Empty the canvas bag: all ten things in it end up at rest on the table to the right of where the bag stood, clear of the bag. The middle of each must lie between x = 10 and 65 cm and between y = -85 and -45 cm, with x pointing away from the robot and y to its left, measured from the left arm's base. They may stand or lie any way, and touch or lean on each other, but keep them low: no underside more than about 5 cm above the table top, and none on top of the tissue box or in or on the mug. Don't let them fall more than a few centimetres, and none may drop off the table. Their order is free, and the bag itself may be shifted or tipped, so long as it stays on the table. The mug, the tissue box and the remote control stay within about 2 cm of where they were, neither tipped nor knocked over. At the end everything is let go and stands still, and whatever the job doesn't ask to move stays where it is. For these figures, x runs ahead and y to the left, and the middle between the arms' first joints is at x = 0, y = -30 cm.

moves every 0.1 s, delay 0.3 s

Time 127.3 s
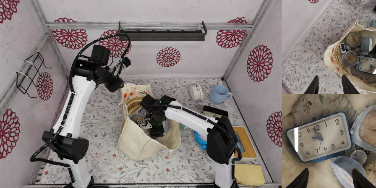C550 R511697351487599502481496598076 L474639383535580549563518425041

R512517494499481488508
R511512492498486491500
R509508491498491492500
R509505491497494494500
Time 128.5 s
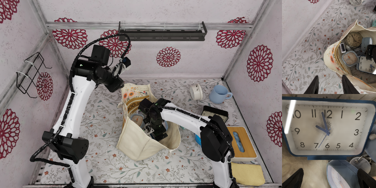C550 R515704351499600503452497587093 L474639383535580549563518425041

hold
R498499501
R498499502
R498499502
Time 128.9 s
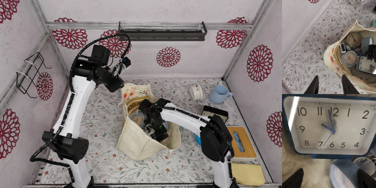C550 R516704350501600501451499587093 L474639383535580549563518425041

R498499502
R498499502
R499499501
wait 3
R495504503502501502500
R491509506503501503500
R491517506503500503500
R494525504
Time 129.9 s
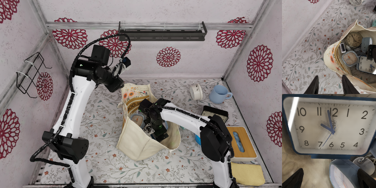C550 R516704351500600502451499587093 L474639383535580549563518425041

R499531500
R502532498499501499500
R504525496499501498500
R506527494497501497500
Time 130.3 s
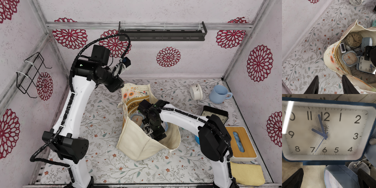C550 R513708352497600504450495587093 L474639383535580549563518425041

R506527493497501497500
R507527493496501496500
R507527493496501496472
R507527493496501496472
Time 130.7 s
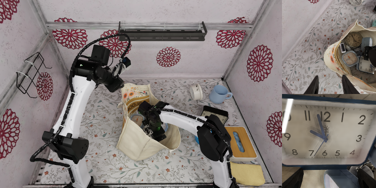C550 R513709352497600505450494587093 L474639383535580549563518425041

R505526496498501497485
R506526500498502497500
R506526500498502497500
R506526500498502497500
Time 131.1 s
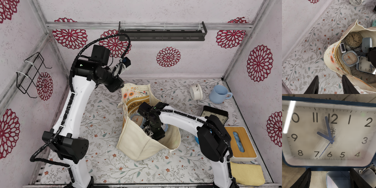C550 R513709350497600503449496586066 L474639383535580549563518425041

R506526500498502497500
R506526500498502497500
R507519501498502497500
R508512503498502498500
R508506504498502498500
R508500504498502498500
R507494506498503499500
R508489507498503500500
R508490504498503500500
R508494501
R508498498
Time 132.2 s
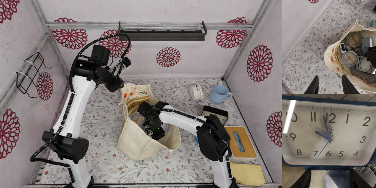C550 R513709351498600503450496586066 L474639383535580549563518425041

R507498498
R507498498
R507498498
R507498499
R507498499
R507499499
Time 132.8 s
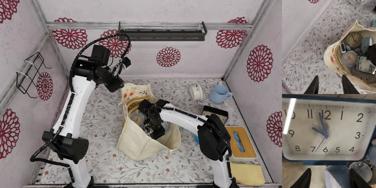C550 R513707353497600503451496587066 L474639383535580549563518425041

R507499499
R506499499
R506499499
R506499499
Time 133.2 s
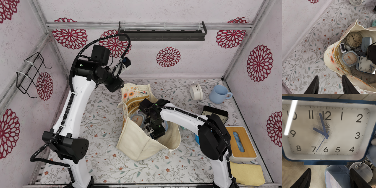C550 R513707352495600501451497587066 L474639383535580549563518425041

R505499499
R504499499
R503500500
hold
hold
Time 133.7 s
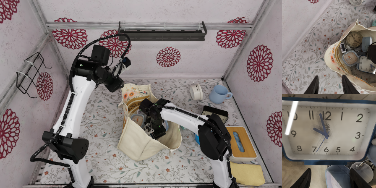C550 R514707352496600500451498587066 L474639383535580549563518425041

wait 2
R504501505501499495506
R507501508501498491506
R507499515502497488511
R504503521503496487507
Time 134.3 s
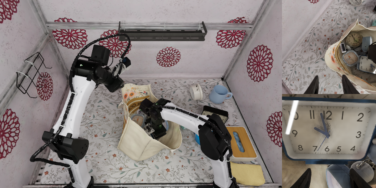C550 R515707352497600500451499587067 L474639383535580549563518425041

R503503520503495485507
R504501518503493485500
R506495513502491484500
R506490509500490485500
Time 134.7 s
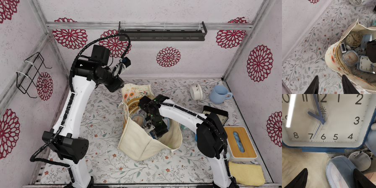C550 R518704357509600504451501587078 L474639383535580549563518425041

R504486504498489487500
R502484501497488489500
R493484505498489495500
R487484509500491499500
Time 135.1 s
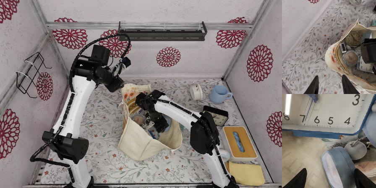C550 R522700362524597508448506585081 L474639383535580549563518425041

R490493502497493499500
R497502493494494497500
R500509487491495495500
R500510487491496495500
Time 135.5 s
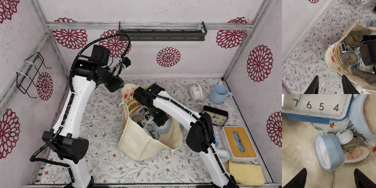C550 R520692368525595516443501582081 L474639383535580549563518425041

R499510487491496496500
R499510488491496496500
R499508488492497496500
R500503488493498497500
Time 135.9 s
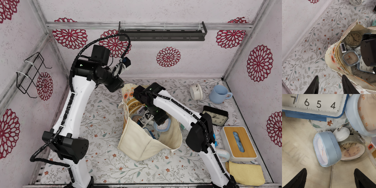C550 R520691368525595517442500581081 L474639383535580549563518425041

R502499488494499498500
R504497489495499498500
R505498490495500497500
R506498490496500496500
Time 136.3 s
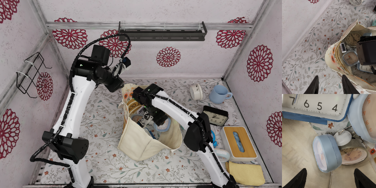C550 R519694368526595515440503580081 L474639383535580549563518425041

R507498491496500496500
R507498491496500495500
R508498491496500495500
R508498491496500495500
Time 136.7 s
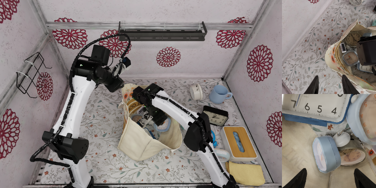C550 R518694368524596515440503580081 L474639383535580549563518425041

R509498492496501495500
R509498492496501495500
R509498492496501495500
R519500493500507492506
R518500493500507492506
R518500493500506492500
R514497494500504494500
R513497493499503494500
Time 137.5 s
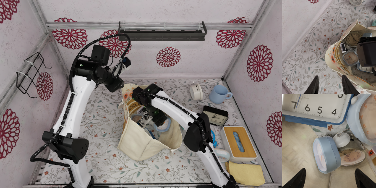C550 R519694368526596515441503580085 L474639383535580549563518425041

R512496493498502495500
R511496492498502495500
R511496492498501495500
R511496492497501496500
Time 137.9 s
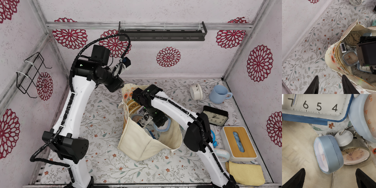C550 R520694368528595515443503582087 L474639383535580549563518425041

R509496492497500496500
R509495492497500497500
R509495492497500497500
R508495492497500497500
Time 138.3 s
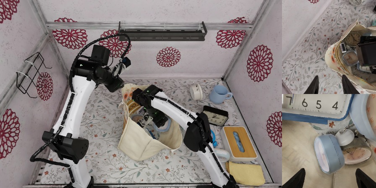C550 R521695368530594516444503583087 L474639383535580549563518425041

R507495493497500497500
R507495493497500497500
R507496493497500497500
R507496493497500497500
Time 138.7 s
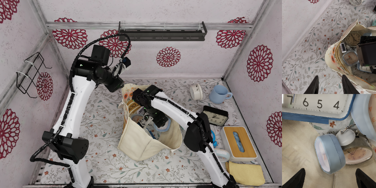C550 R521695368530594516444504583087 L474639383535580549563518425041

R507497493497500497500
R507497493497500497500
R507498493497500497500
R508498493496500497500
R507499493496500496500
R507499493496500496500
R508499493496500496500
R508500492496500496500
R508500492496500496500
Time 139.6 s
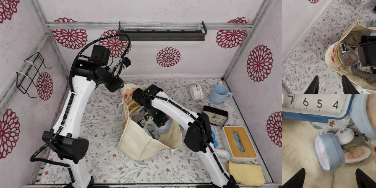C550 R521694368529594516444503583087 L474639383535580549563518425041

R509507496497501496500
R510515499498502496500
R514525500497502494500
R516531503497503494500
R511529506500503497500
R508527511501503499500
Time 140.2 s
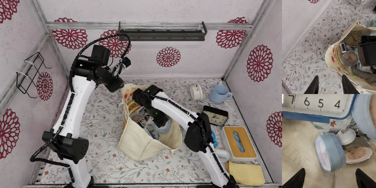C550 R522695367531594515445506583087 L474639383535580549563518425041

R508527509500504499500
R509528508499504498500
R509527507498504498460
R508526506498504498460
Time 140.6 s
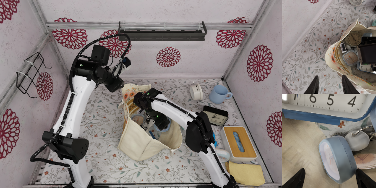C550 R525699366535593513445509583087 L474639383535580549563518425041

R510525504496504497460
R508525502496503497474
R505523499497507499483
R504521496499511501491
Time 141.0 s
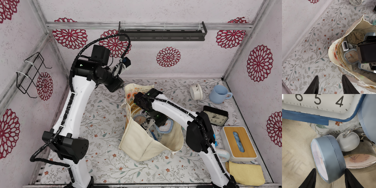C550 R525699368535592516445506584043 L474639383535580549563518425041

R501518493502519504492
R499515490505524506492
R496514490505524507494
R493513492505522508500
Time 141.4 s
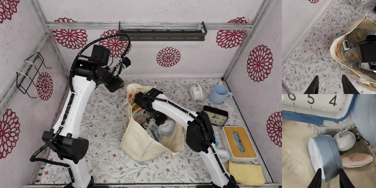C550 R526699368536592516449505586029 L474639383535580549563518425041

R492515497503515507500
R492516500502510506500
R492517502501506505500
R492517502500504505500
